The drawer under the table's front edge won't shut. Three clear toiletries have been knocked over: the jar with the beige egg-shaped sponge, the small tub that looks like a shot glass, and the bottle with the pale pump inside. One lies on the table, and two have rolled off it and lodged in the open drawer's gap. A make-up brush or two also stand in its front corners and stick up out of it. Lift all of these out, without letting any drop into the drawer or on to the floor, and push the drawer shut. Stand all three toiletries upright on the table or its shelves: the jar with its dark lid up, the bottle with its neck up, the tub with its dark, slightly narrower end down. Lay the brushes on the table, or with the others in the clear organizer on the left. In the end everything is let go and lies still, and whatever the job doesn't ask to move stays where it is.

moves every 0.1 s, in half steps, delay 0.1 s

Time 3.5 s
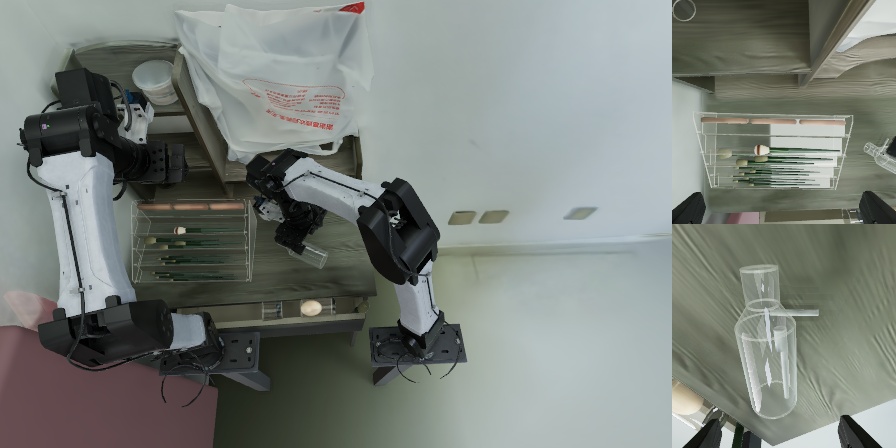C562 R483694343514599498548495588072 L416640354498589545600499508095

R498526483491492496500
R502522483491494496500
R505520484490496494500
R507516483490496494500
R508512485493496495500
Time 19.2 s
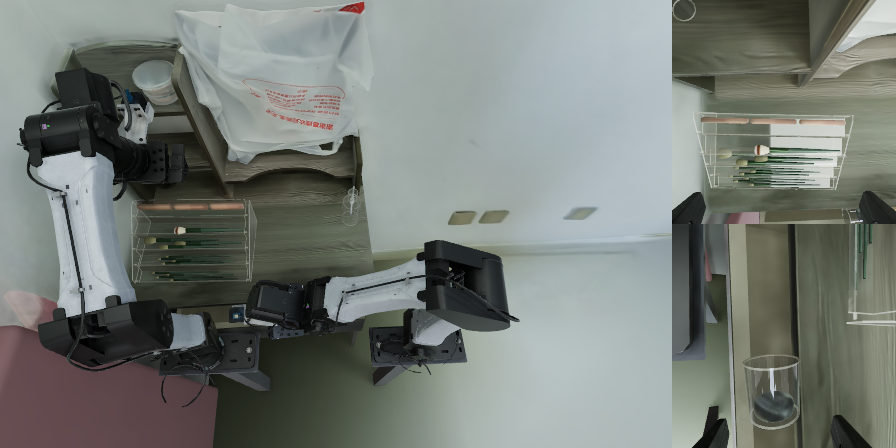C562 R465705306459586530497466594063 L416640354498589545600499508095

R478496501510500502500
R481492503508502502500
R487492505506502503500
R488490507506502503500
R490490507506502503500
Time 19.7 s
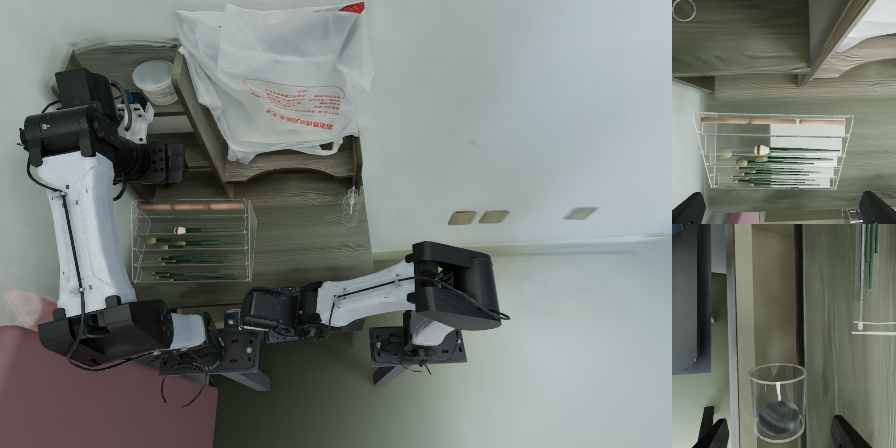C562 R463706305459586532496464593063 L416640354498589545600499508095

R489490506505502502500
R489492506
R489492506
R494492506
R494492506
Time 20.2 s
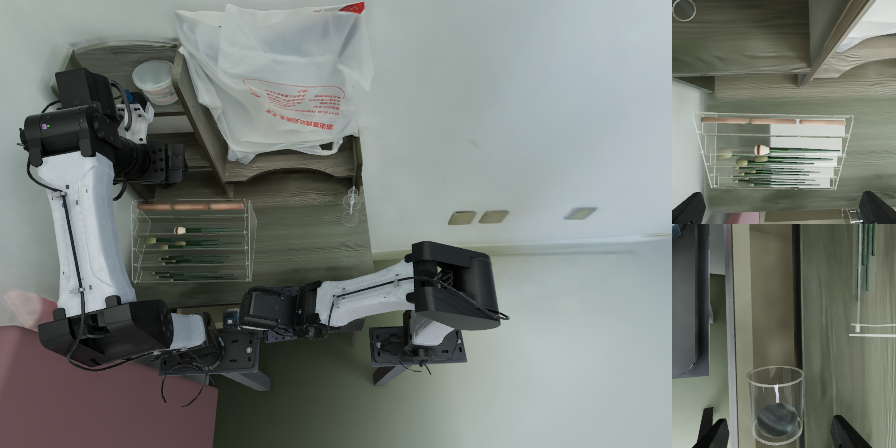C562 R463706305459585532496463593063 L416640354498589545600499508095

R494492506
R494492506
R494492506
R494492506
R496494505
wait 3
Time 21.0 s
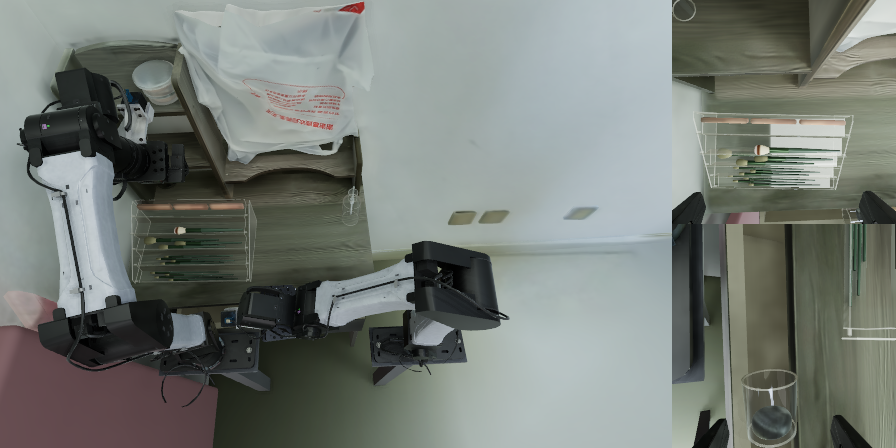C562 R462704306459584534497462592063 L416640354497589545600499508095

hold
R501524502501498502500
R499544503499496503500
R499562507499494503500
R499570512499494503500
R493556513498494505500
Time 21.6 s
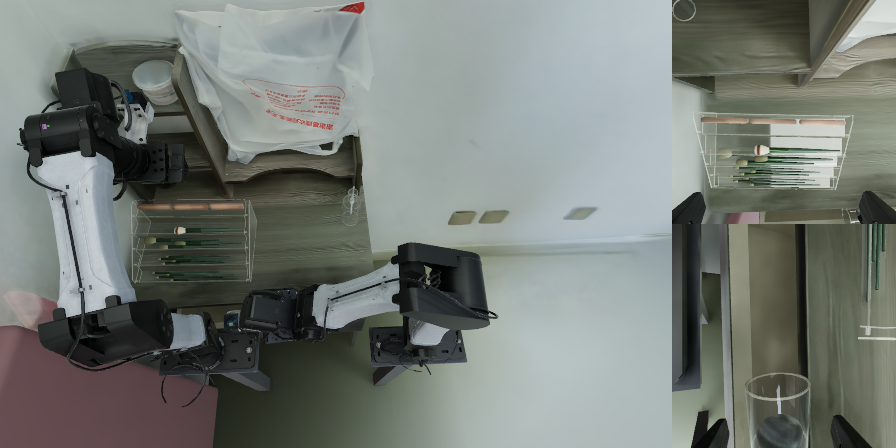C562 R462711306459585534496461592063 L416640354497589545600499508095

R488544515499496507500
R487522509498496508500
R500500500500500500500
R500500500
R506500499
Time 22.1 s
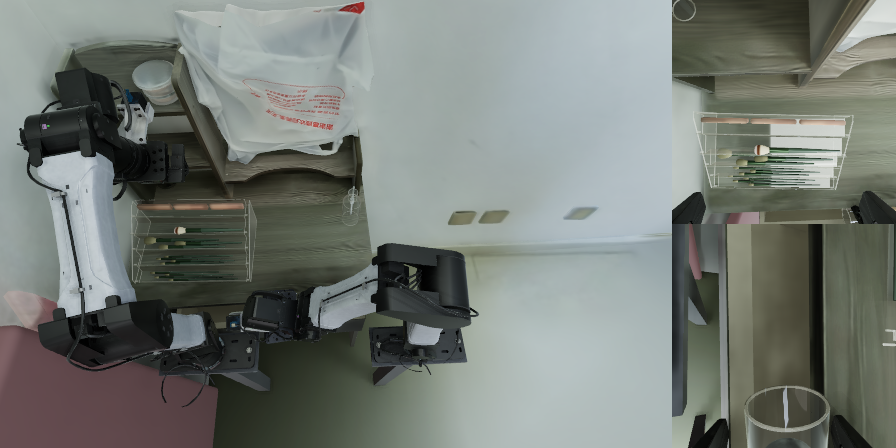C562 R461716307458584534495461592063 L416640354497589545600499508095

R506502503
R506502503
R506494503500500500500
R506486503499500503500
R506484506499500503495
R504482507499500503495
R503488505499498503492
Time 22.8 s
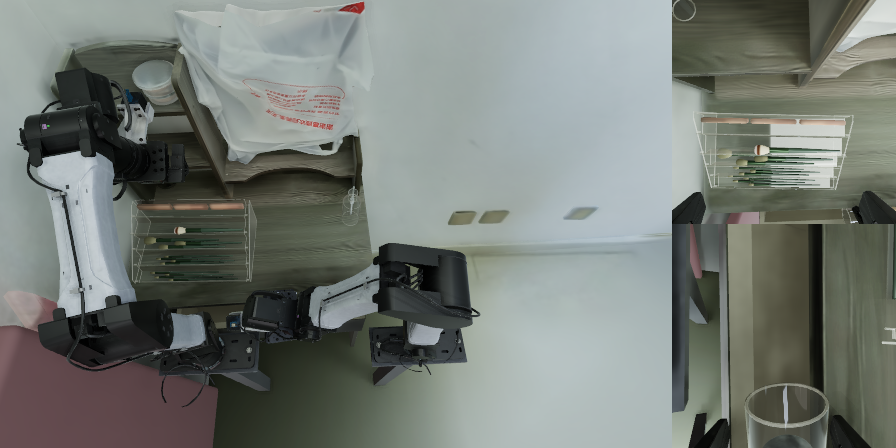C562 R462716307459585533495461592061 L416640354497589545600499508095

R501492506500500504492
R500496509502500504493
R501502511
R502504508
R502506508
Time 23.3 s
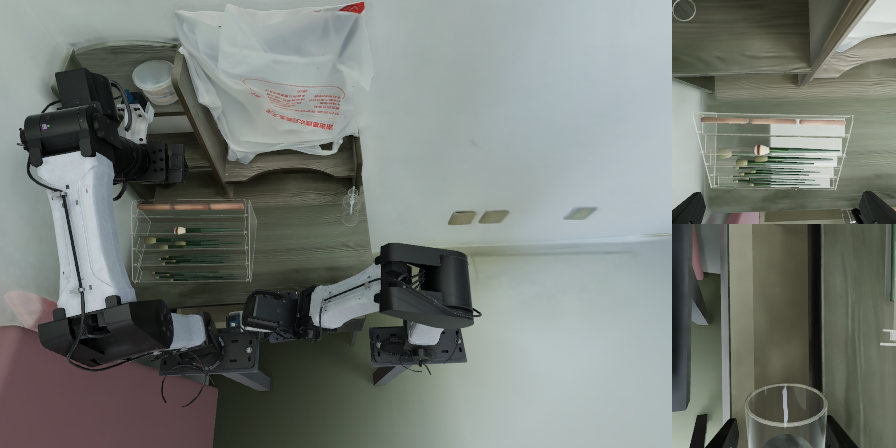C562 R461715307458585533495462592052 L416640354497589545600499508095

R506508508501500502495
R508510507500500500495
R510510506500500500492
R510510506501500497492
R512510505501498497492
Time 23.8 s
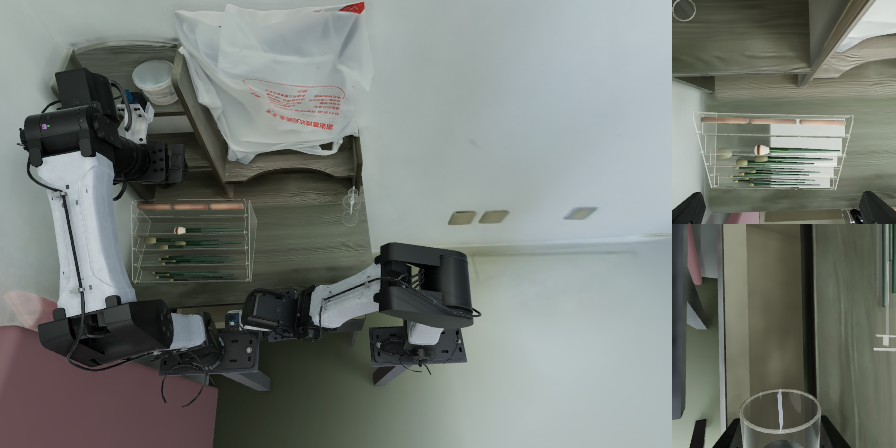C562 R460715308456583533496461592045 L416640354497589545600499508095

R511510503499498498495
R512512505499498498495
R512494505499498498506
R514478504
R518458513495496496500
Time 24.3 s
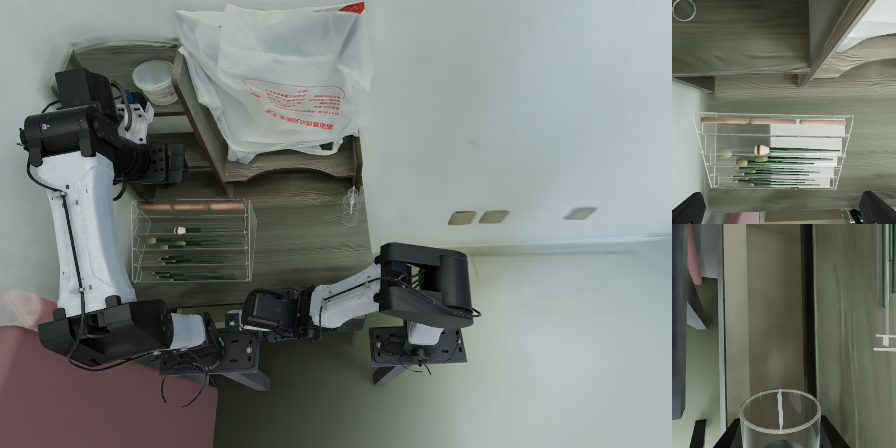C562 R461715308457584533496461592045 L416640354497589545600499508095

R518438522491492496500
R519432540481486494500
R525438557475480491500
R537464562467472486500
R543488547459460483500
